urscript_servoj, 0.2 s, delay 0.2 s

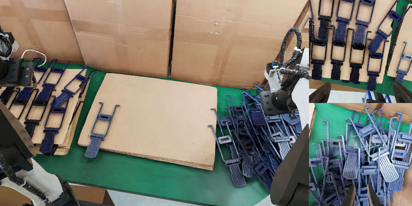R joints -14 90 71 -46 0 -28, 364 -318 143, 42 -10 -90, 20 -96 19, 19. L joints 41 88 91 -77 9 26, 261 421 230, 32 7 -94, 23 -97 1, 94. Camera -111 -32 728, 59 10 -80, 16 -99 0
servoj([-0.2365, 1.5696, 1.2415, -0.8002, -0.0039, -0.4820]) # right
rq_move(203) # right
servoj([0.7162, 1.5324, 1.5968, -1.3361, 0.1639, 0.4620]) # left
rq_move(0) # left

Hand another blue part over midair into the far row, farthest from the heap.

servoj([-0.2508, 1.7603, 1.2704, -0.6718, -0.0883, -0.4661]) # right
rq_move(205) # right
